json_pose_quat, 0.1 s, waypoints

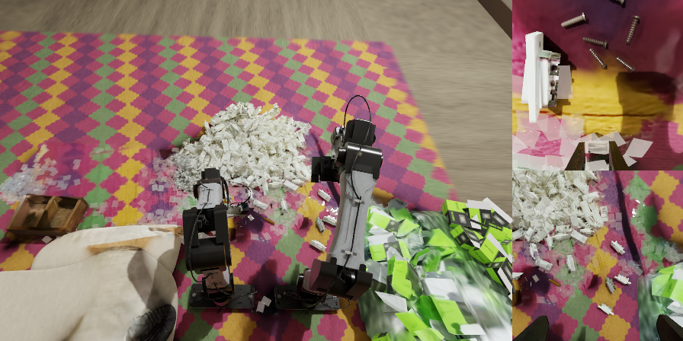R 277 -178 305, 46 0 -89, -2 -100 -1, 92. L 238 169 30, 1 1 -100, -97 -25 -1, 21. Camera -187 47 986, 57 -1 -82, 1 -100 2
{"right": {"position": [0.277, -0.178, 0.305], "rotation": [0.004, -0.972, 0.012, -0.236], "gripper": 0.092}, "left": {"position": [0.238, 0.169, 0.030], "rotation": [0.006, -0.791, 0.612, 0.000], "gripper": 0.021}}

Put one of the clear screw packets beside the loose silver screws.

{"left": {"position": [0.239, 0.171, 0.024], "rotation": [0.008, -0.767, 0.641, -0.004], "gripper": 0.016}}
